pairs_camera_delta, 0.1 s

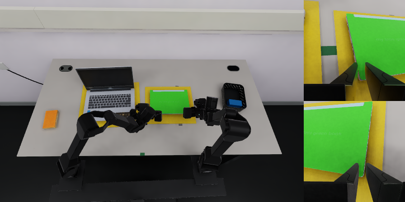R 249 56 1065, -29 -15 94, 96 -4 29, 14. L -17 59 1057, 25 -35 90, 97 5 -25, 14. Camera 1000, 2 -50 -86

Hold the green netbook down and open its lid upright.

R: position x=-2 y=+3 z=+16 rotation rx=-0.1 ry=+0.2 rz=-0.3 grip=+1 | L: position x=+5 y=+2 z=+16 rotation rx=+0.0 ry=-0.1 rz=-0.8 grip=+1
